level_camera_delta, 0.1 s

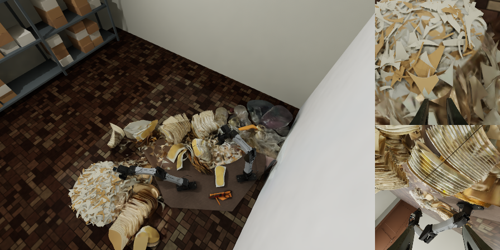R 266 1683 921, -69 72 -3, 55 51 -66, 61. L -638 1805 617, -64 76 6, 23 11 97, 24. Camera 1973, 0 83 55, 100 0 0

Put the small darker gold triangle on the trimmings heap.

R500500500500500500501 L499501499500500500494
